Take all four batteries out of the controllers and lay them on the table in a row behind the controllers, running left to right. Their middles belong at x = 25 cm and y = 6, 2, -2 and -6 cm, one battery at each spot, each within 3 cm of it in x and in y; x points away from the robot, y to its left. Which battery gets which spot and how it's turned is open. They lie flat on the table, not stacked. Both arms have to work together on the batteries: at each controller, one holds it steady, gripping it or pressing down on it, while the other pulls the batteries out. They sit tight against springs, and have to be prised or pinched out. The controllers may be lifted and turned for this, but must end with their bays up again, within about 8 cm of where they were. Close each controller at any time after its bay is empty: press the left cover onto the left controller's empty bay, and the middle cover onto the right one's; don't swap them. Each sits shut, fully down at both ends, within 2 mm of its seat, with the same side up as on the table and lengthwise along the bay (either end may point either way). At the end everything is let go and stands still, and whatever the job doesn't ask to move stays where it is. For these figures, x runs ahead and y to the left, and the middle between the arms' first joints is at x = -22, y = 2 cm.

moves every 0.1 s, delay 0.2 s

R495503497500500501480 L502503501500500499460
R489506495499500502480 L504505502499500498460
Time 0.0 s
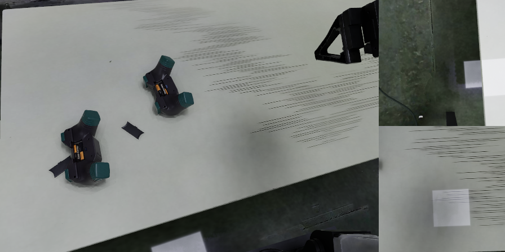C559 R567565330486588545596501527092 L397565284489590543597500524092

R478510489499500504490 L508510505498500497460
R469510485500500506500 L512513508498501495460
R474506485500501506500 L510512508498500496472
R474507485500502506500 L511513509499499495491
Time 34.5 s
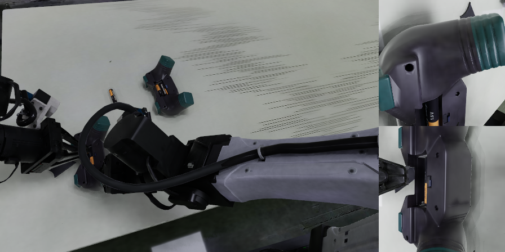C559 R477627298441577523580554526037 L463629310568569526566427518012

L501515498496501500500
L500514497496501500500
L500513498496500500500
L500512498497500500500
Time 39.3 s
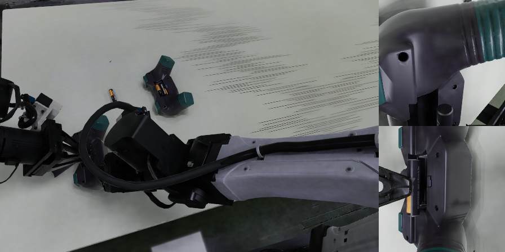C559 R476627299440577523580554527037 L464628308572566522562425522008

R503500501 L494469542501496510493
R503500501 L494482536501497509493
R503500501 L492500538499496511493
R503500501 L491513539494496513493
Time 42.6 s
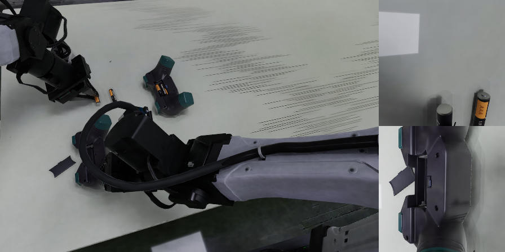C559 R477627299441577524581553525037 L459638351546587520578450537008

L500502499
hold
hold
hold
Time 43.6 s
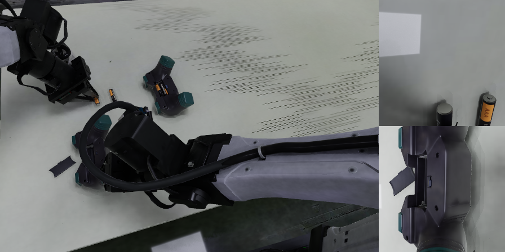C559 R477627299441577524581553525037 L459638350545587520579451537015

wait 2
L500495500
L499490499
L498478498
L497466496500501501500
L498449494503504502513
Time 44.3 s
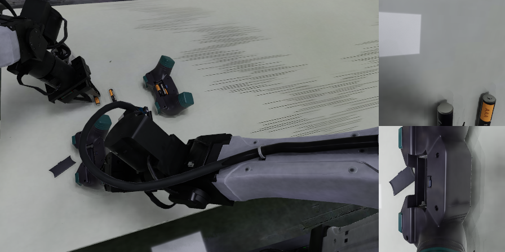C559 R477627299441577524581553526037 L459638350545587519579451537020

L498433497509507502513
L498425496514512504506
L498421494518516506500
L497434490520520507500
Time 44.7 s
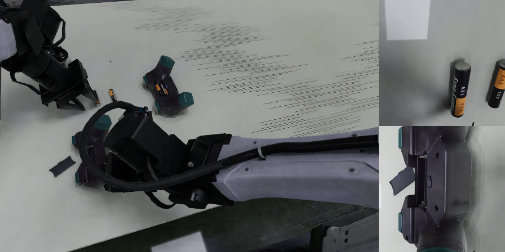C559 R477627299441577524581553526037 L458634343544589509581456540033

L495449486519523509500
L495468477515525510500
L496480473513526511500
L496483472513526512500
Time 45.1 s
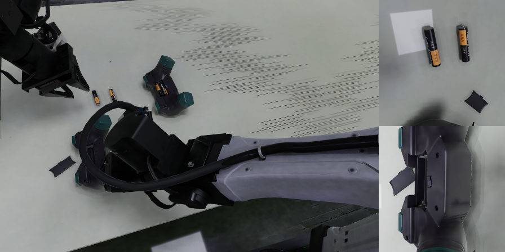C559 R477627299441577524581553526037 L456620340541590514588457519033

L496481475515526511500
L496477477516527511500
L495477477516527511500
L496480476516527511500
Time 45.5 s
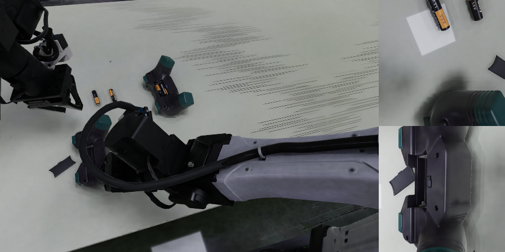C559 R477627299441577524581553526037 L454621330534593511594466495033

L496482475515527511500
L495483475515527511500
L495484476515526511500
L495492476514526511500
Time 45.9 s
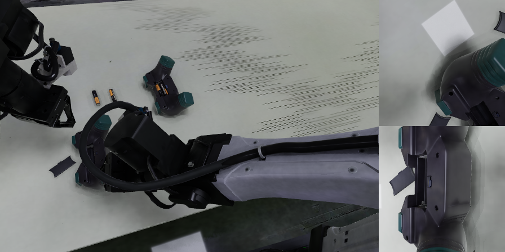C559 R477627299441577524581553526037 L452620321528595513592477469033

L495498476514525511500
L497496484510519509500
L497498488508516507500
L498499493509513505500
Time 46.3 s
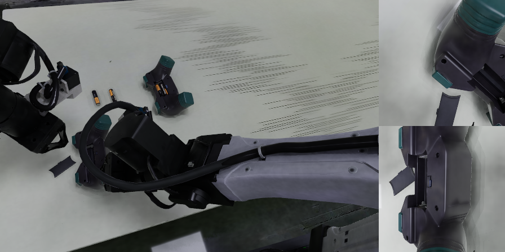C559 R477627299441577524581553526037 L451623312523596516584489446033

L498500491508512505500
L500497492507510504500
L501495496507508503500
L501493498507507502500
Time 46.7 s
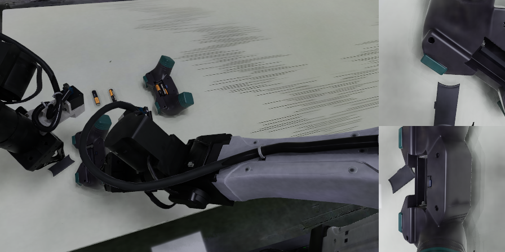C559 R477627299441577524581553526037 L449628308519597517577496437033

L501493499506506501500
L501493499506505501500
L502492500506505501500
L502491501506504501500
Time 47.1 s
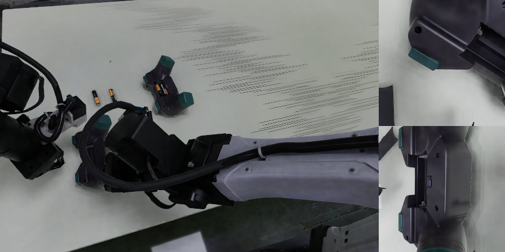C559 R477627299441577524581553526037 L449631307518597518574498433033

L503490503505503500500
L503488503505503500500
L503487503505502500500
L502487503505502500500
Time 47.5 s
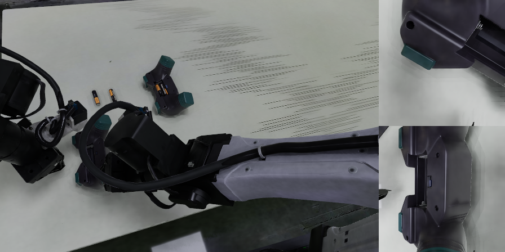C559 R477627299441577524581553526037 L449632306518597518573500432033

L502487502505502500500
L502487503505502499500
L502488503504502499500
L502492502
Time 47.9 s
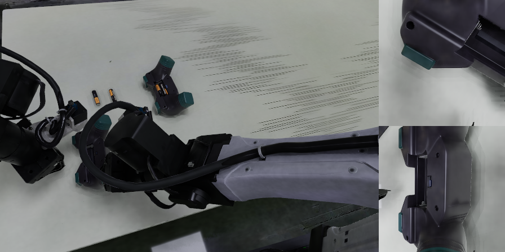C559 R477627299441577524581553526037 L449632306518596520573501432033

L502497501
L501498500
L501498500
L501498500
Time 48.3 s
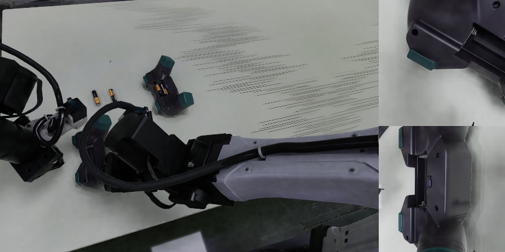C559 R477627299441577524581553526037 L449630307518596522572502431033

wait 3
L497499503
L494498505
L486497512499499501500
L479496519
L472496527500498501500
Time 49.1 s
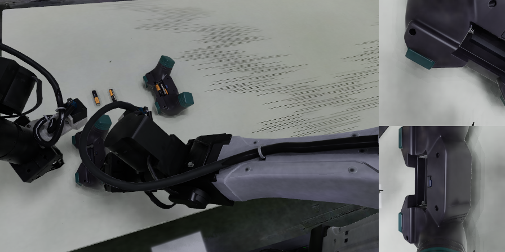C559 R477627299441577524581553526037 L449629306518596521571502430033

L472502525498499502500
L475505521497500501500
L484505515
L486506513498500500500
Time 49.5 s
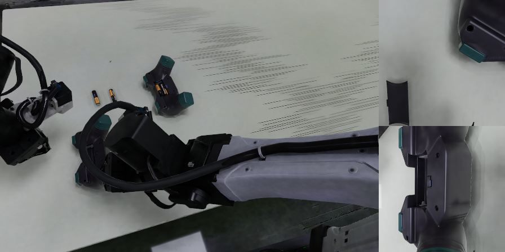C559 R477627299441577524581553526037 L441626313516596522573504431033

L488507512
L486508513497499500500
L487508511497499501500
L489508510
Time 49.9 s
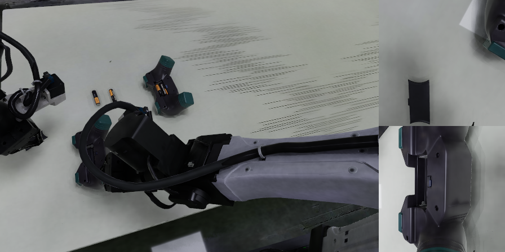C559 R477627299441577524581553526037 L438626316516596522572504431033

L489509509
L488510509
L489511508497499500500
L492512507
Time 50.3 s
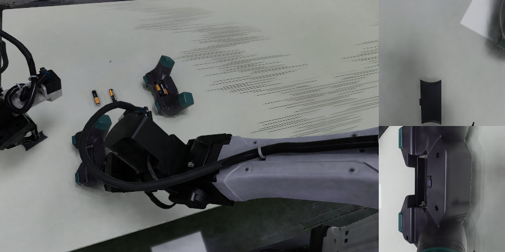C559 R477627299441577524581553526037 L435626318515596522572504431033

L494512505
L495510504
L495509504
L495509504
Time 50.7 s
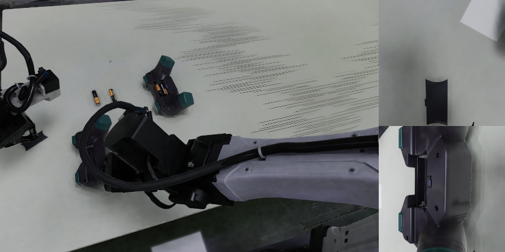C559 R477627299441577524581553526037 L434627319515597521572504431033

L495509504
L495509504
L496507504
L498503504
L500500503
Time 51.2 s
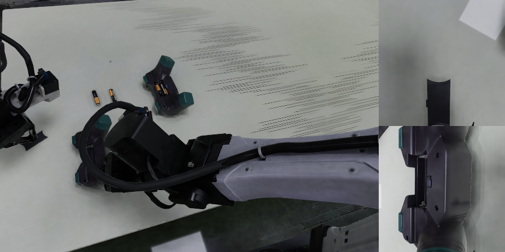C559 R477627299441577524581553526037 L433629319515597519573502431033

hold
hold
hold
L497509500499500502500
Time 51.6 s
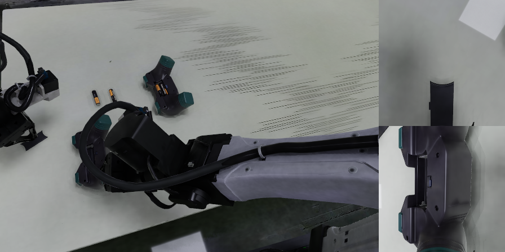C559 R477627299441577524581553526037 L433629320515597519573502431033

L496516500497500503500
L496516500497500503500
L496516499497500503500
L496512501499500503500
L496511501499500503500
